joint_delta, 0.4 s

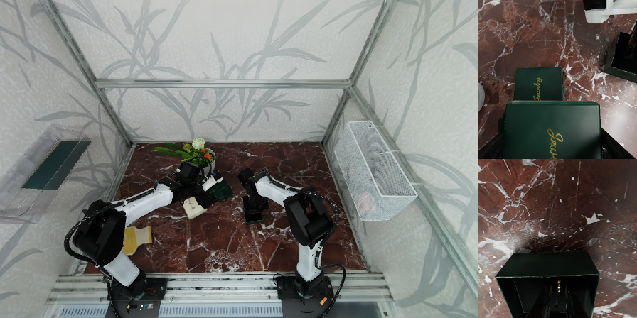R joints 30 108 72 -52 1 24, 294 -136 32, 1 -1 -100, 10 -99 1, 17. L joints -29 97 63 -19 15 25, 349 51 106, 36 -52 -77, -86 -51 -5, 85. Camera -115 -59 905, 63 -1 -77, -1 -100 0

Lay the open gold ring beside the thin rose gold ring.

R499501479524498501501 L500500500500500500497
